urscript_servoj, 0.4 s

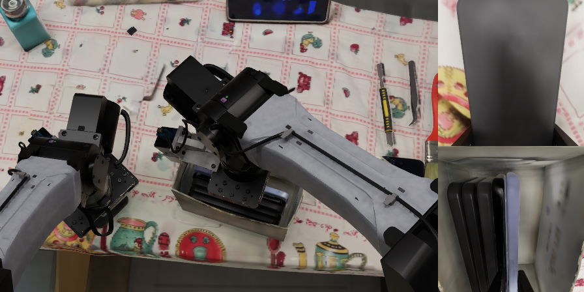R joints 45 104 81 -67 2 -27, 239 5 91, 2 -2 -100, 95 -31 2, 15. L joints -8 83 39 -41 -8 -54, 230 224 14, 11 12 -99, 73 -69 0, 66. Camera 2 -2 861, 35 5 -94, 2 -100 -5
servoj([0.7872, 1.8202, 1.4210, -1.1734, 0.0272, -0.4670]) # right
rq_move(215) # right
servoj([-0.1312, 1.4426, 0.6808, -0.7157, -0.1334, -0.9394]) # left
rq_move(78) # left

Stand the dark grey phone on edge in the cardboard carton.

servoj([0.7759, 1.8150, 1.5541, -1.3149, 0.0094, -0.4832]) # right
rq_move(216) # right
servoj([-0.1306, 1.4394, 0.6691, -0.7084, -0.1335, -0.9443]) # left
rq_move(187) # left
